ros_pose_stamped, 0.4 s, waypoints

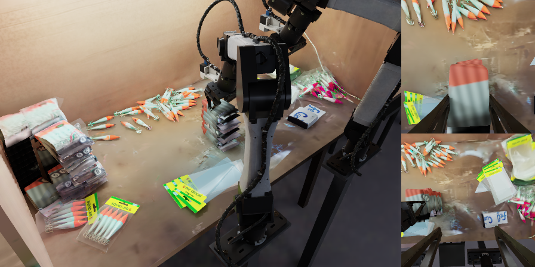R 303 -146 263, 41 -1 -91, -2 -100 0, 89. L 348 48 145, 33 0 -94, 0 -100 0, 62. Camera -257 588 705, 61 -47 -65, -61 -79 -1
right_pose: {position: {x: 0.3034, y: -0.1460, z: 0.2631}, orientation: {x: 0.978, y: -0.008, z: 0.207, w: 0.004}}
right_gripper: {position: 0.0886}
left_pose: {position: {x: 0.3478, y: 0.0479, z: 0.1453}, orientation: {x: 0.986, y: -0.002, z: 0.167, w: 0.001}}
left_gripper: {position: 0.0616}

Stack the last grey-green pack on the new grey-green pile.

left_pose: {position: {x: 0.3478, y: 0.0478, z: 0.1464}, orientation: {x: 0.986, y: -0.007, z: 0.167, w: 0.002}}
left_gripper: {position: 0.0881}
